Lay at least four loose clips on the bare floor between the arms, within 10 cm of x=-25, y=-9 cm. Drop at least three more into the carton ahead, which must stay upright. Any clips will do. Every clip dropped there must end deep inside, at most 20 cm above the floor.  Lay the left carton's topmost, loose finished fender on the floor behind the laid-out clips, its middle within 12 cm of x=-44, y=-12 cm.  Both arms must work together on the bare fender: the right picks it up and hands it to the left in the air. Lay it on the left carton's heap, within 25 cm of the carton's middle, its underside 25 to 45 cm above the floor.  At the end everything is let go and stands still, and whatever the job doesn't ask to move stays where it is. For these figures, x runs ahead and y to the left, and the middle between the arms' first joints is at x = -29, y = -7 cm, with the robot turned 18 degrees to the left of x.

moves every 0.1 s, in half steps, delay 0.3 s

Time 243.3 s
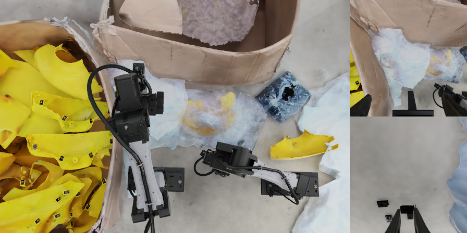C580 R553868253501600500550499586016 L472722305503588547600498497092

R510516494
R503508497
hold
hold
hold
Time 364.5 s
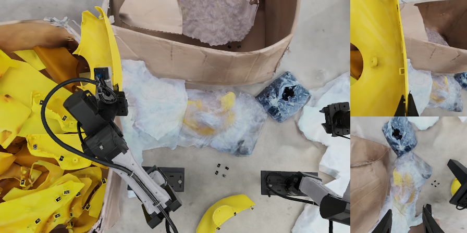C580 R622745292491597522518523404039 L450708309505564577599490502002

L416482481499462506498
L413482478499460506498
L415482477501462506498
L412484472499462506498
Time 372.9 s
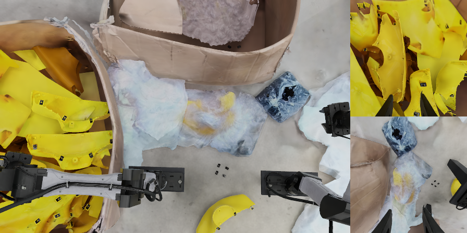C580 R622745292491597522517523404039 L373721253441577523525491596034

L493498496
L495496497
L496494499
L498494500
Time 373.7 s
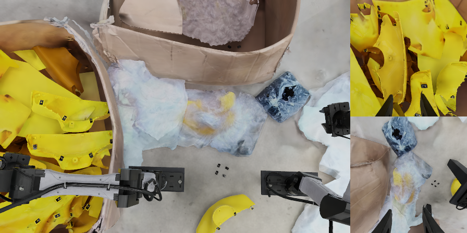C580 R622745292491597522517523404039 L372721252441577523525490596034

hold
hold
hold
hold
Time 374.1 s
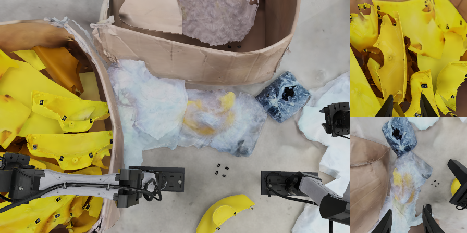C580 R622745292491597522517523404039 L372721252441577523525490596034

hold
hold
hold
hold
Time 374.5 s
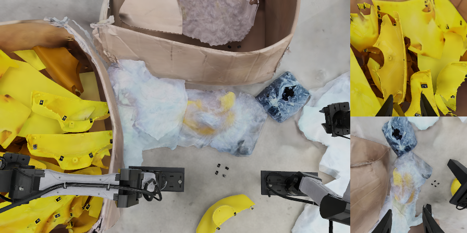C580 R622745292491597522517523404039 L372721252441577523525490596034

hold
hold
hold
hold
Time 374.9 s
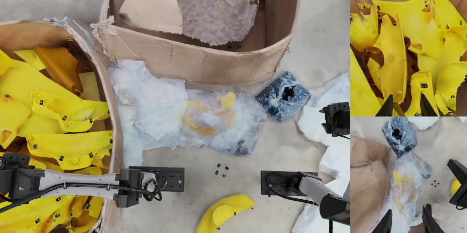C580 R622745292491597522517523404039 L372721252441577523525490596034

done
